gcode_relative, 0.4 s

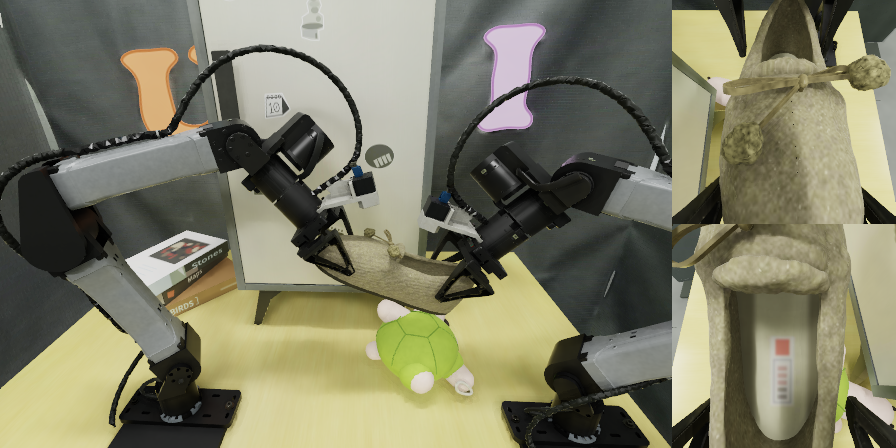R 75 -115 243, 2 72 -70, 100 -3 -1, 92. L 78 30 282, -4 -65 -76, -100 3 2, 82. Camera -409 5 555, 91 8 -41, 8 -100 -3

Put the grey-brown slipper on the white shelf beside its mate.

T1 G91 G1 X0.2 Y-1.5 Z3.1 A0.0 B0.0 C0.0 S93.2
T2 G91 G1 X-0.1 Y-0.8 Z-0.3 A0.1 B0.0 C-0.3 S40.3
